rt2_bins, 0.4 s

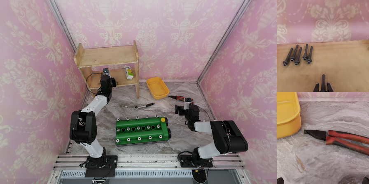R 380 -289 89, 90 3 -44, 2 -100 -2, 95. L 527 289 265, 96 12 -25, 12 -99 0, 10. Camera -122 66 885, 63 0 -77, 0 -100 0

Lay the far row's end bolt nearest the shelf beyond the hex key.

0 128 128 128 128 128 128 0 180 139 115 127 137 129 255
